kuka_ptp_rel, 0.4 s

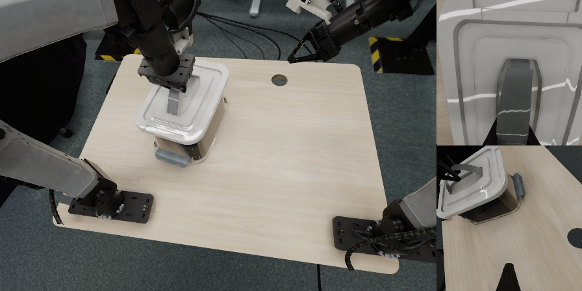R joints 17 103 88 -60 -44 -36, 330 -89 192, -2 71 -70, 85 -36 -39, 0. L joints -32 85 74 -68 -5 -22, 255 164 161, 19 -2 -98, -17 -98 -1, 23. Camera -81 1 556, 44 12 -89, 13 -99 -6

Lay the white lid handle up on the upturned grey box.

L: PTP_REL {A1 -0.24, A2 -0.32, A3 -0.15, A4 0.07, A5 -0.61, A6 -0.25}
L: GRIP(58.2)
